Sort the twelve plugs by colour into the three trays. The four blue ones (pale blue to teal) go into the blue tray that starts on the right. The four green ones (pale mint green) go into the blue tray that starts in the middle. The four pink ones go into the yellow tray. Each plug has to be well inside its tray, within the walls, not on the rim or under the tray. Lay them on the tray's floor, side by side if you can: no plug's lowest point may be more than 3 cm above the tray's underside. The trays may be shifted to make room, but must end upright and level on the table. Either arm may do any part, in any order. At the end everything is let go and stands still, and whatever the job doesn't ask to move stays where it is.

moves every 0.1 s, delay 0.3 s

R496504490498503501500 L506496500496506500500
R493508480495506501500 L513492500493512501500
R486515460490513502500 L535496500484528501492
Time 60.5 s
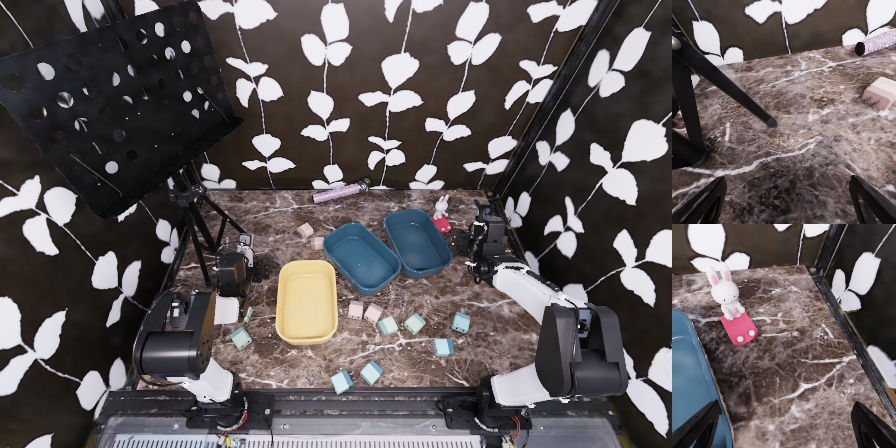C550 R606682391530558576595489472094 L438698385494543590599514500094

R481516443487519503500 L554500501477543501492
R474509438486523505491 L561504501474552502480
R473505437486525506491 L560509497472555503484
R473506439485527507485 L555515493472554505477
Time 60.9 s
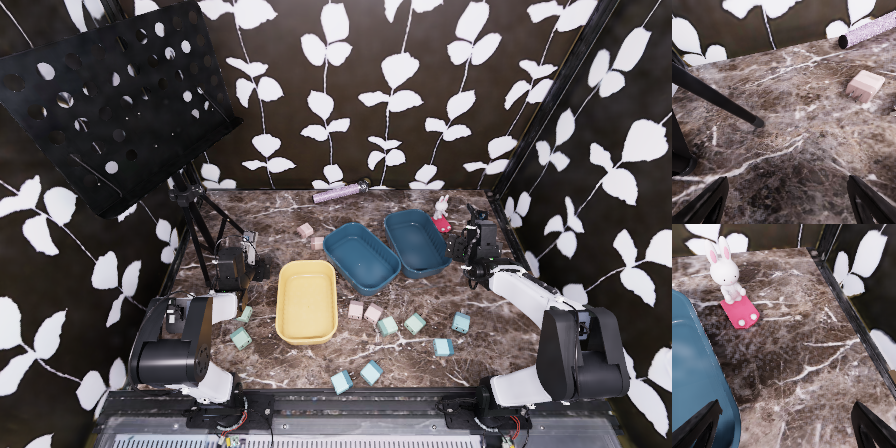C550 R602686385531563571594488469094 L442696387506550587598514485089

R473504442485528508490 L551514489473552506485
R469506441484530511486 L545511488476547507483
R465510438482531514491 L542508487478544507490
R463511437484531515491 L538508487480540507492
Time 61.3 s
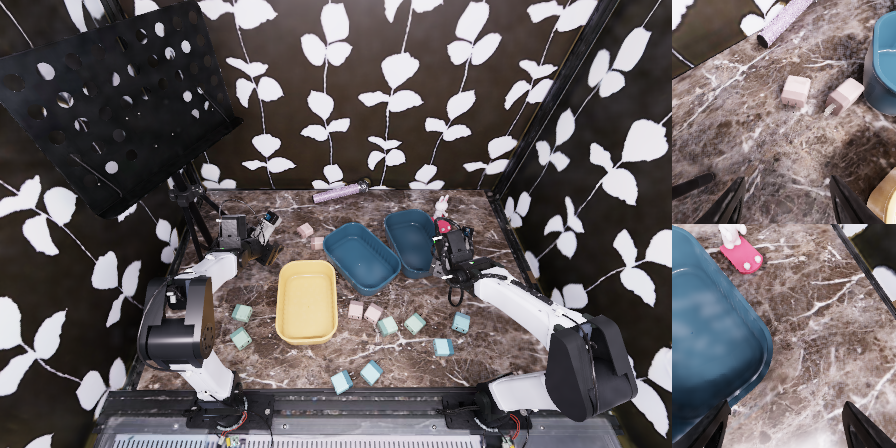C550 R588689369535575555589490456079 L457693395539566564579512440061

R461510438486531516500 L535508487481537507500
R462511441488527514500 L531509487482533509500
R463513445489524512500 L528509488483529510500
R469515457493517509500 L527511491486525509500
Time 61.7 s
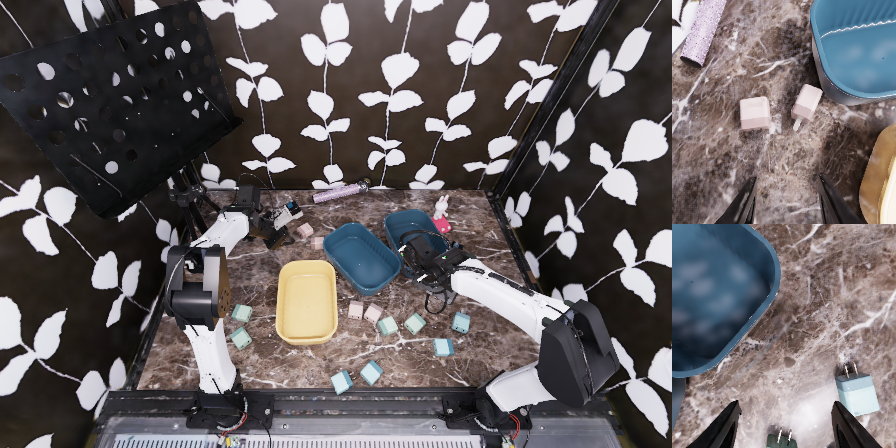C550 R572692354533587536579496438065 L468693401551579534548507412046

R475517469496512507500 L525514495488522509500
R492516482497508502500 L520520496491516505500
R506517489498504498500 L515524497493510503500
R510512494498503496500 L507520490492505501500
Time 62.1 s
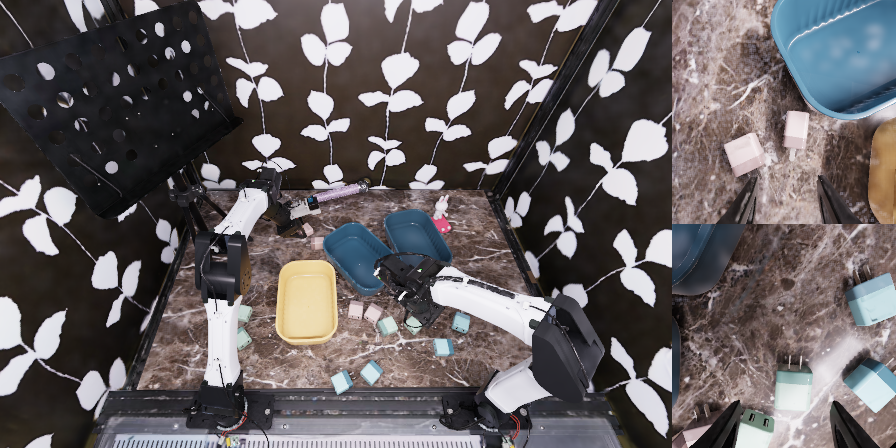C550 R559696340525594524568500426064 L479693406551585515521505402045

R509506495498501496500 L503511491494503501500
R506501497499501497500 L501504492496502500500
R507500497499501497500 L501502493496501500500
R508500496498501496500 L501502493496501500500
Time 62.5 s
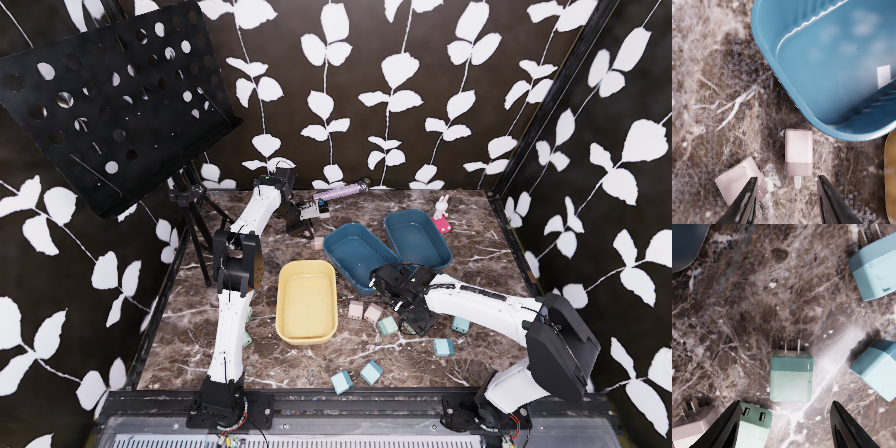C550 R557701337524595522565501424064 L484699408549587507511502401045

R508500496498501496500 L501502493496501500500
R508500496498501496500 L501503493496501500500
R508500496498501496500 L501504495497501500500
R506500497499501497500 L501504496
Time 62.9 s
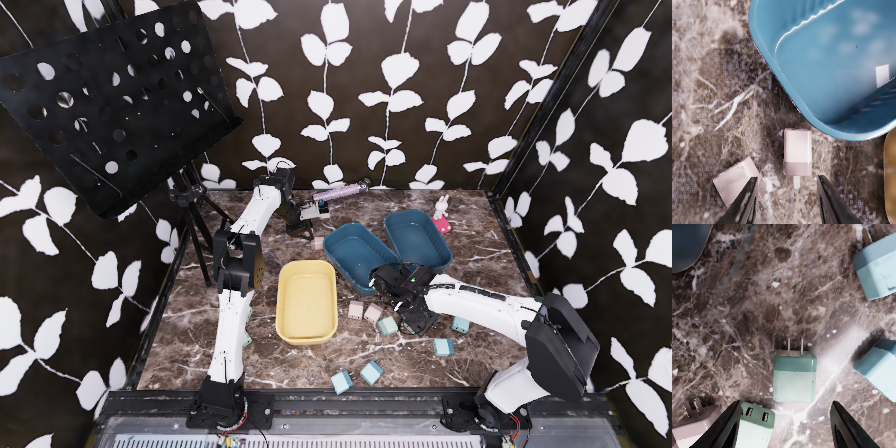C550 R557701337524595522565502424064 L484699408549587507511502401045

R504500499 L501503498
R503500500
R502500501
hold
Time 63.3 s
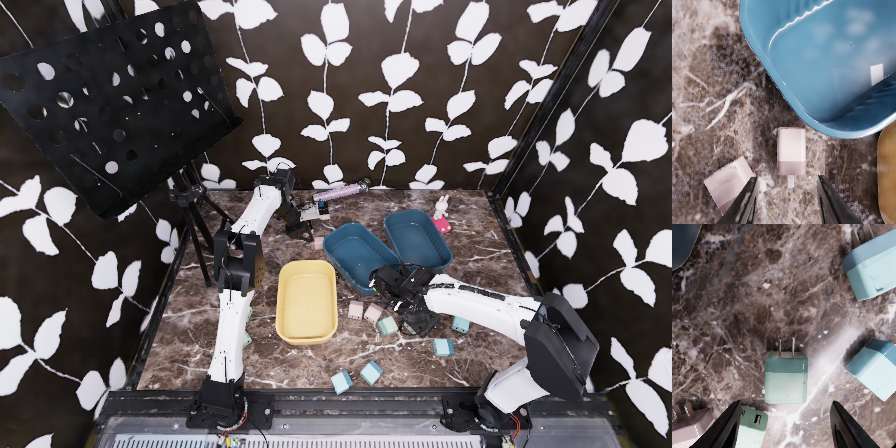C550 R558701336526594520564499423064 L483700406549587504510499401045

hold
hold
hold
R499509502 L502502501501499499500
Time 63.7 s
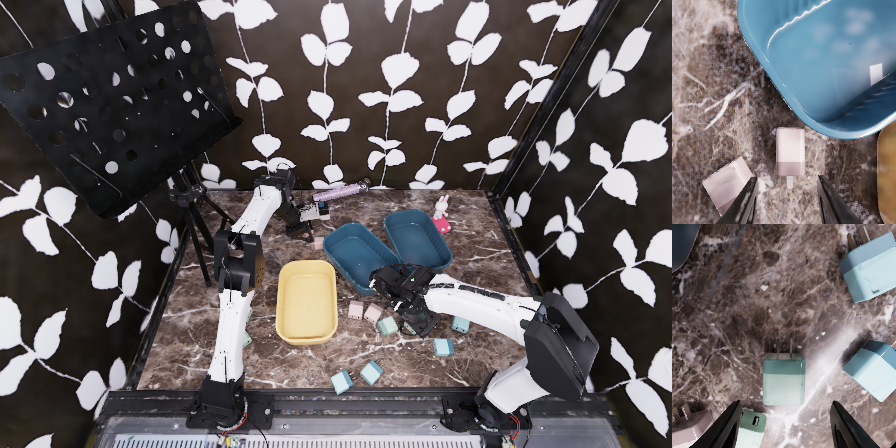C550 R558701336527594520564498423064 L483700406548587504510499400045

R498518505501501501500 L503504502502499499500
R498527507 L505513502503499499507
R496530510503500503500 L507517503503498499507
R496527509503499503500 L507519502502498499500
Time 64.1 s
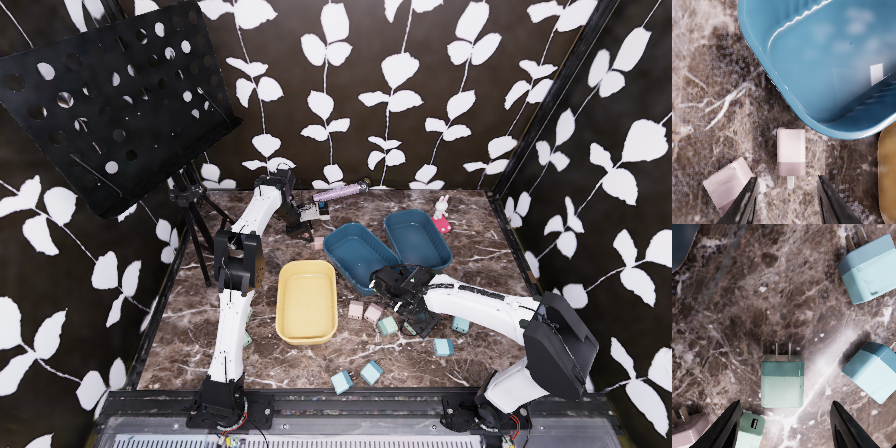C550 R559702336528594520564497423064 L484701406549587504510499400045

R496523508502498503500 L506516504502498499500
R496515506502498502495 L505509504
R496510504501498502495 L503507502502500499500
R496506503500498501460 L502504500
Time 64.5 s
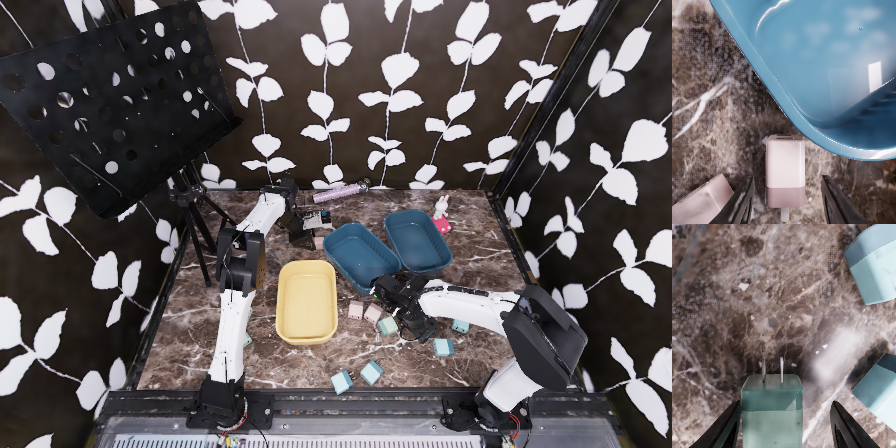C550 R561712336530594518562495422064 L485709405548587502509497400051

R498507501499498501460 L501502500
R499507498498498500460
R499507498498498500460
R497486495498497500460
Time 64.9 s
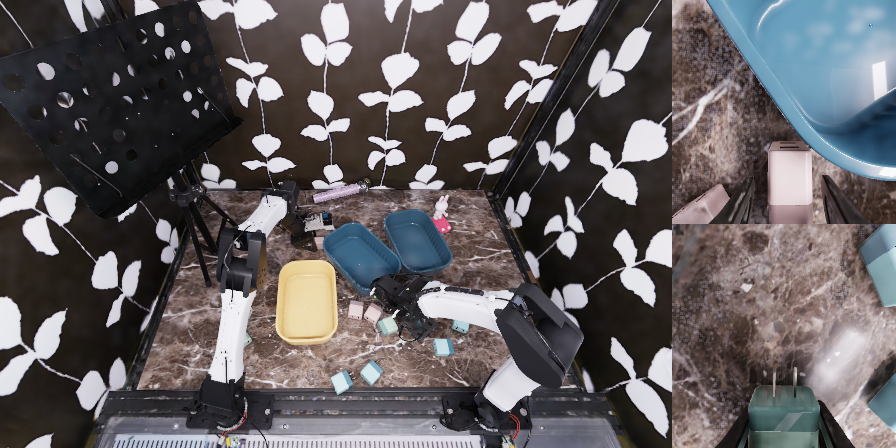C550 R561714337529594520562497422042 L486711406549587503509499400051

R495466493498496500460 L501501498
R491444498497488499490
R484426506498481500490 L501498500
R472433528498475501490 L501496501
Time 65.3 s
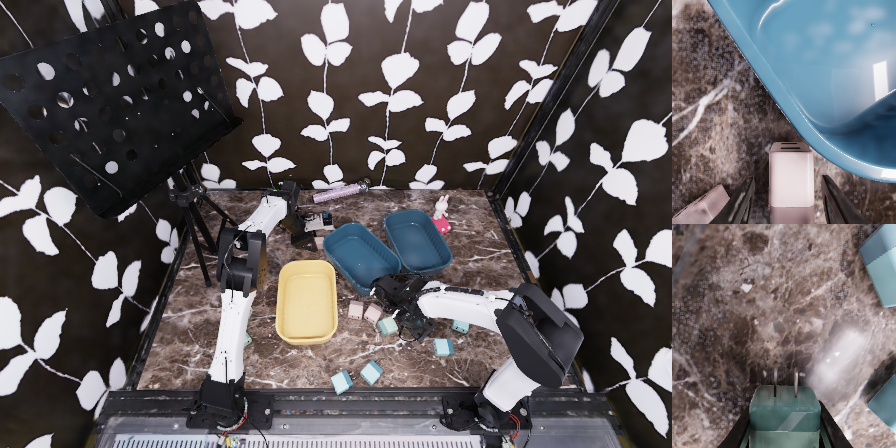C550 R561713337530593519562496422041 L486712406549587504509499400051

R466448544496471499490 L500496501
R459467561497467500490 L500496500
R454481572498465501490 L500497500
R453489574498463502490 L500497500
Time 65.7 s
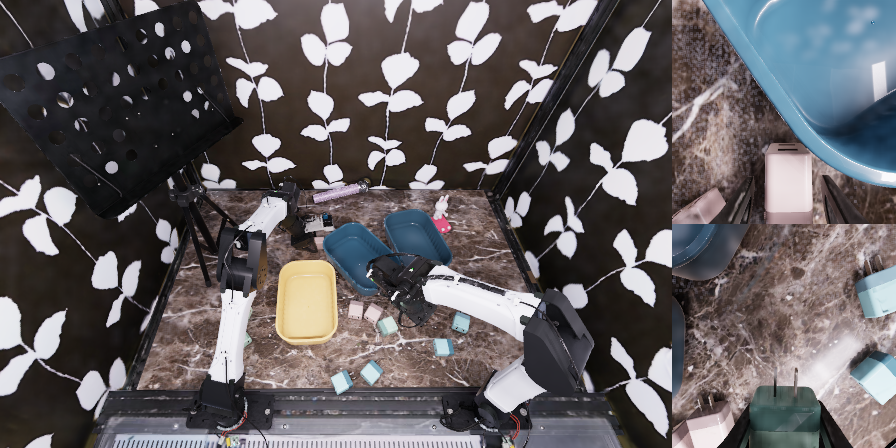C550 R555694343525594524573498432041 L486712405549587503509499400051

R450492575499462504490 L500496501
R449498576500463505490 L500496501
R449504576501464505490 L500496501
R451516573503468506490 L500496501
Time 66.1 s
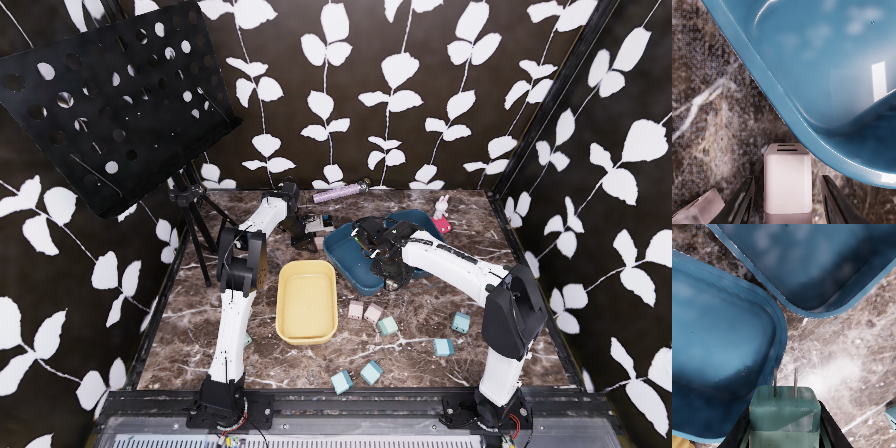C550 R543689365520594528589495455041 L486713405549587503509498400051

R454527568505471506490 L500496501
R466538545503477506490 L500496501
R474543530503482506490 L500496501
R481533516502487506490 L500496501
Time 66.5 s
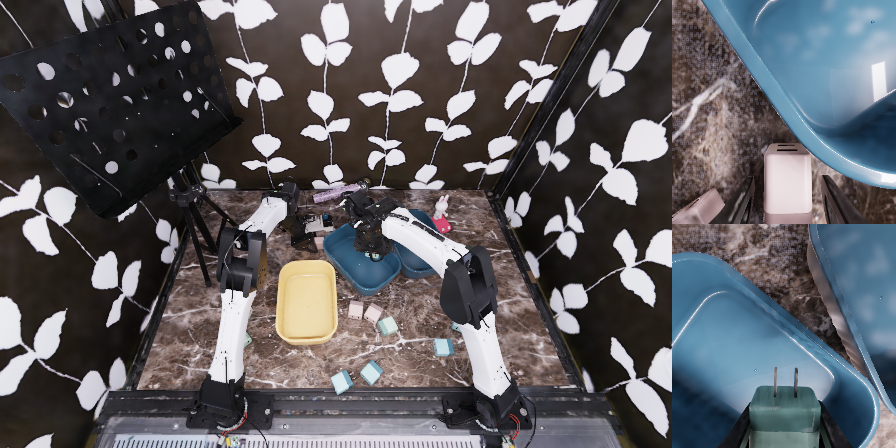C550 R531694389510594531598496481041 L486713405549587503509498400051

R484526510502491505490 L500496501
R486517508503494505490 L500497501
R487512505502497505490 L500497501
R488506505502497505490
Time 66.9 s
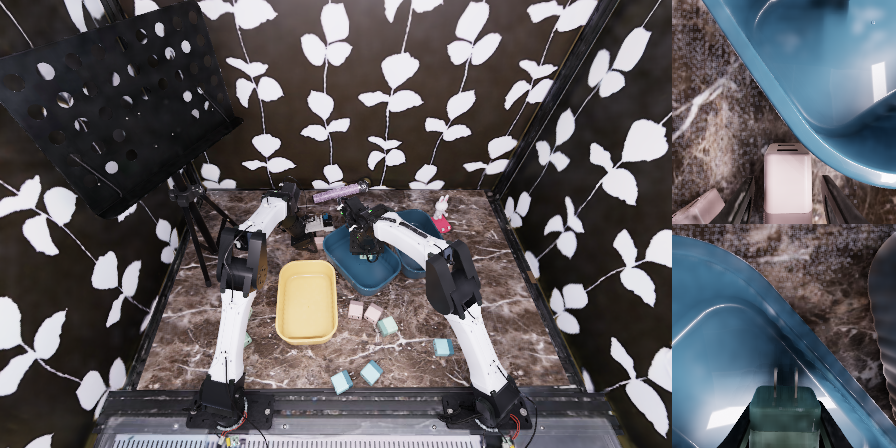C550 R528708395507595530600494495041 L486712405549587503509498400051

R487501507503497505490
R487500506503497505490
R487500506502497505490
R488500505502497505490
